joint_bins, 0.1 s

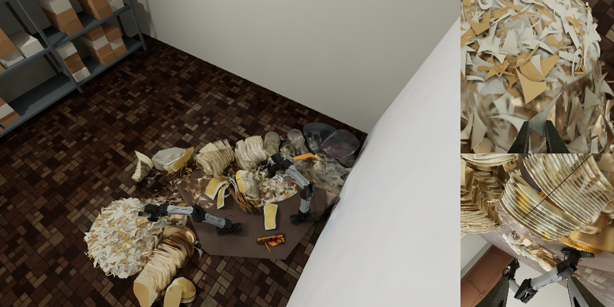R joints 30 104 109 -66 -34 88, 320 -15 291, 7 69 -72, -73 -45 -51, 61. L joints 77 138 138 -51 0 -10, 134 910 183, 14 62 -78, 99 -8 11, 18. Camera -552 382 1973, 55 -8 -83, -15 -99 0

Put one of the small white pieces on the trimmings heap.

128 128 128 128 128 128 170 128 128 128 128 128 128 35
